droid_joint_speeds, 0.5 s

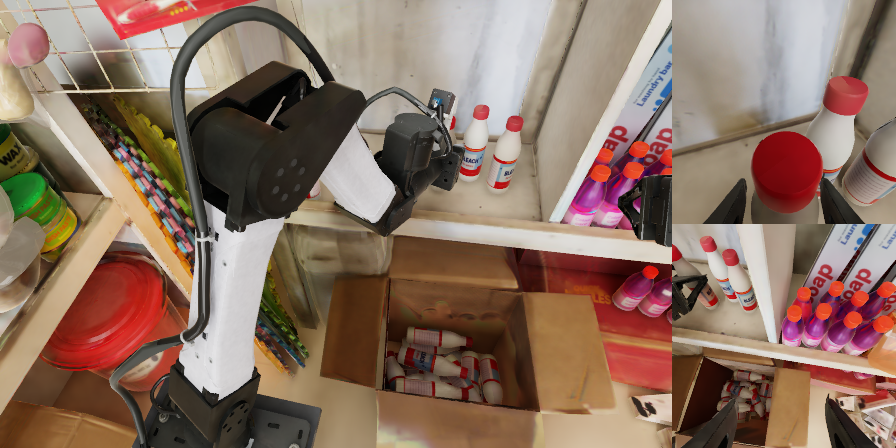R joints -7 54 44 -32 -13 -11, 295 -225 684, 74 14 -66, 18 -98 0, 60. L joints -26 121 55 50 -6 -2, 496 6 581, 91 -33 -27, -34 -94 0, 50. Camera -75 20 1043, 61 22 -76, 23 -97 -10

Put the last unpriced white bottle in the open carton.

[0.00, 0.00, 0.00, 0.00, 0.00, 0.00, 0.35, 0.00, 0.01, 0.00, 0.00, 0.00, 0.00, 0.71]
